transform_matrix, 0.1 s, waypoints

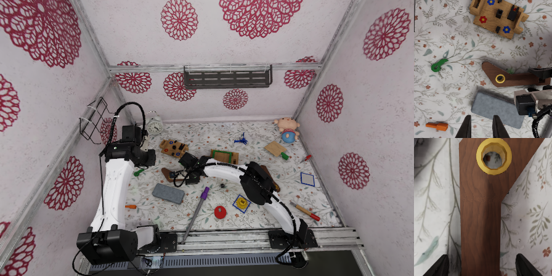R 316 167 33, 28 35 -89, 94 9 33, 61. L 287 319 253, 46 0 -89, -1 -100 0, 21. Camera -133 65 891, 64 -1 -77, -3 -100 -1
right matrix: -0.201 0.939 0.281 0.316 0.932 0.095 0.349 0.167 0.301 0.332 -0.894 0.033; gripper: 0.061
left matrix: 0.887 -0.006 0.463 0.287 -0.005 -1.000 -0.003 0.319 0.463 0.000 -0.887 0.253; gripper: 0.021

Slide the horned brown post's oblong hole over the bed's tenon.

right matrix: -0.192 0.941 0.280 0.319 0.934 0.088 0.345 0.168 0.300 0.327 -0.896 0.024; gripper: 0.062
left matrix: 0.887 -0.004 0.461 0.286 -0.004 -1.000 -0.001 0.319 0.461 -0.001 -0.887 0.254; gripper: 0.020
